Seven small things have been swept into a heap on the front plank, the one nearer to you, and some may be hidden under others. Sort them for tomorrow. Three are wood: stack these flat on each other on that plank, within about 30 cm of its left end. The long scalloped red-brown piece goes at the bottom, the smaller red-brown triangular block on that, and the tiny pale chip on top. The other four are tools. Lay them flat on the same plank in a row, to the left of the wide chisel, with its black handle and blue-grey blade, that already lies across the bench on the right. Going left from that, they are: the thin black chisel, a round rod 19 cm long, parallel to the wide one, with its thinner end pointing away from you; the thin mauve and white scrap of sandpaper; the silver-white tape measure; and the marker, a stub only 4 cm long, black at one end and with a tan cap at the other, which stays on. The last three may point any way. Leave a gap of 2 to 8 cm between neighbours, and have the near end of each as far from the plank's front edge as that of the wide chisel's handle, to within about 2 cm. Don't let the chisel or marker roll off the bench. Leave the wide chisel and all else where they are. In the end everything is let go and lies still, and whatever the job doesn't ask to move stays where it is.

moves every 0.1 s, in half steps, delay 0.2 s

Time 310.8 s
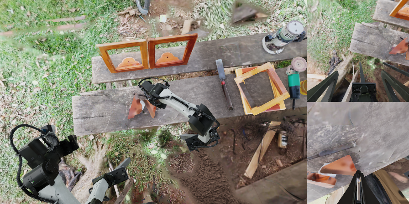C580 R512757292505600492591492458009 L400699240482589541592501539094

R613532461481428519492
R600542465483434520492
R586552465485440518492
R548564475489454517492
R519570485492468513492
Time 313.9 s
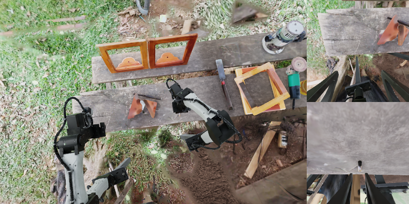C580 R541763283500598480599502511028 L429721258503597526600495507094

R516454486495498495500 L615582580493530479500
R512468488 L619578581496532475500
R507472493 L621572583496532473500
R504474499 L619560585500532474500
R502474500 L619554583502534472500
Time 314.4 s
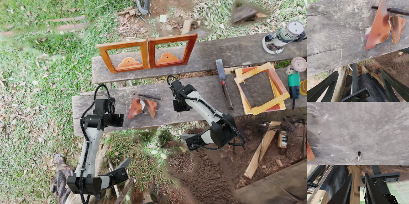C580 R542755283501598478599501511028 L450741271515598513598487488094

R502476502 L601542566504532476500
R501484504 L585532551503528478500
R502492502 L556512531503518482500
L535498520504512486500
L523492510503510490500
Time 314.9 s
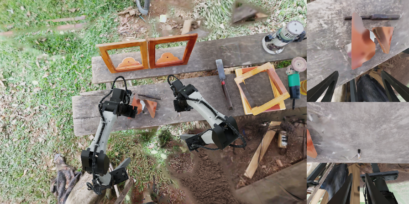C580 R542751283501598479599502512028 L467753283527596508593475474094

L519492507503508492500
L517492507503508492500
L517492507501508494500
L516494504501506494500
L510500500
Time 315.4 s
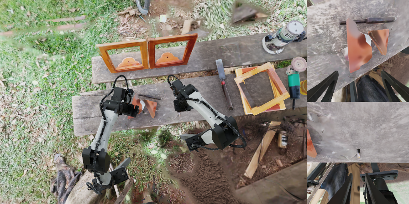C580 R542751283501598479599502512028 L469753285531595508592473471094

L505506491
L501506492
L499506492
L499506494
L499504496
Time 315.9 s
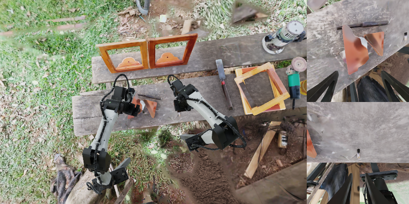C580 R542751283501598479599501512028 L471752286533594509590471468094

L499504496
L499504496
L499502496
L499504496
L499502496
L499502496
L499502496
L498502498
L498502498
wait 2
L501502496507498509500
L505504495513496518500
L508502501520496525500
L507482519532494527500
L500476538537490522500
L495480546536488516500
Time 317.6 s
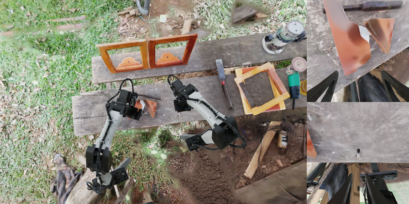C580 R542751283501598479599501512028 L473760280526597503591477467094

L492492549531488511500
L495502548525490506500
L499504544524492504500
L500510540520494503500
L501516535516494502500
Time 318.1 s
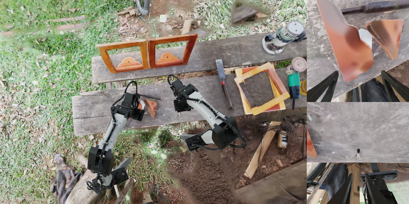C580 R542751283501598479599501512028 L474764282518598512593487466094

L501520535514494502500
L497516530512494502500
L496510526512494504500
L496500526512494504500
L496496526512494504500
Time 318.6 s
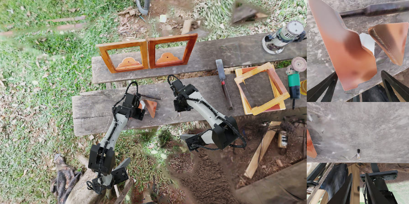C580 R542751283501598479599501512028 L475767283519597515593487466094

L496494524510494503500
L494494523510494503500
L497496520508494501500
L498496516508496501500
L498496512
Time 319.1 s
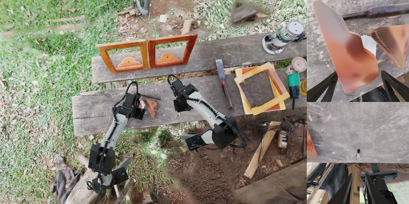C580 R542751283501598479599501512028 L474768285517597517594489467094

L499498506
hold
hold
hold
hold
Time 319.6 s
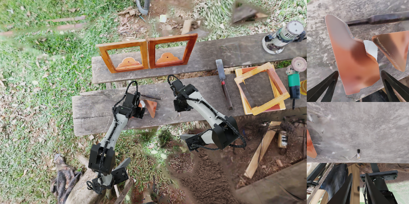C580 R542751283501598479599501512028 L474767287517596521594491468094

L500498498498500500468
L500498498498500500468
L500498498498500500483
L500500498498500500491
L500482498498500500491
L500464498498500500491
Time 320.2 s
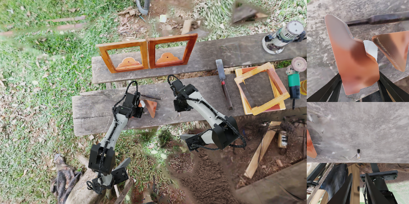C580 R542751283501598479599501512028 L474767287517596521594491468072

L500438500
L502414502
L502408502
L501410496
L499428492
L497442491
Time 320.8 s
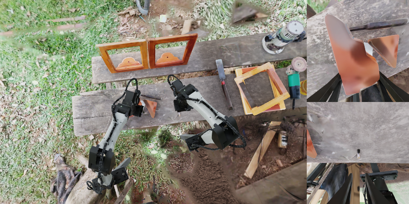C580 R542751283501598479599501512028 L475760288516597519594491468072

L499450494
L501452496507500497490
L502452500509500497490
L502450502509500497490
L502454502509500497490
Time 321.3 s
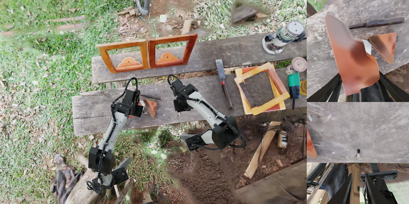C580 R542751283501598479599501512028 L474758287515597517594490469072

L501462504509500497490
L502480502
hold
L500506500
L500508500
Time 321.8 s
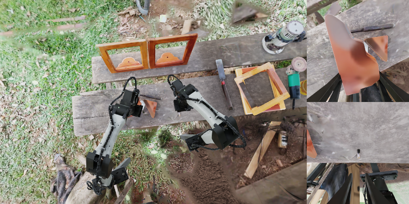C580 R542751283501598479599501512028 L474752287517596521594491468072

L500508500
L500508500
L500506500
L500506500
L500508500
L500506500
L500506500
L476512496494494501490
L450518494490488502490
L410526492483478505490
L376534489478470509490
L351542483472462510490
L346550476470460512490
L345556470468460513490
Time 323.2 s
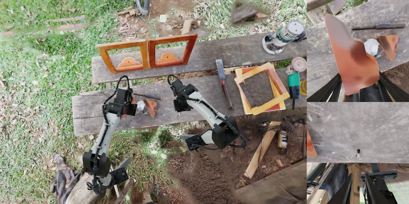C580 R542751283501598479599501512028 L463752288514597519597491478072

L347560470467462515490
L365564473469466516490
L382566476474470514490
L422570478480480511490
L452574481485488508490
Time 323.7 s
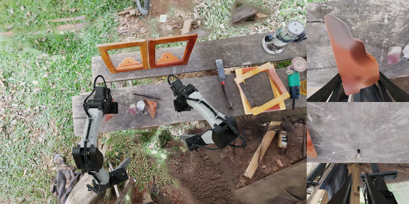C580 R542751283501598479599501512028 L434760285504600507600496505072

L476568484489494504490
L484568487491496503490
L486556488493496503490
L485544490493496503490
L485536490493496503490
